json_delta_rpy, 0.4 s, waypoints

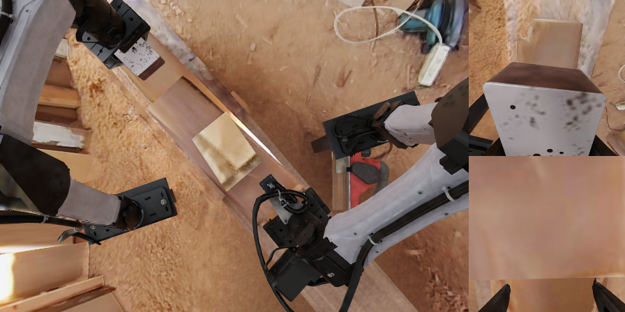R -107 -43 38, 24 9 -97, 35 -94 0, 83. L 314 153 136, 4 -3 -100, 44 -90 4, 62. Camera 3 13 717, 6 2 -100, -33 -94 -4

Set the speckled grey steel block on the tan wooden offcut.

{"right": {"position": {"x": 14.3, "y": -10.8, "z": -11.3}, "rotation": {"roll": -4.4, "pitch": 2.2, "yaw": 1.2}, "grip": 0.90}, "left": {"position": {"x": 4.6, "y": -2.6, "z": 27.0}, "rotation": {"roll": -2.3, "pitch": -4.6, "yaw": 0.1}, "grip": 0.22}}
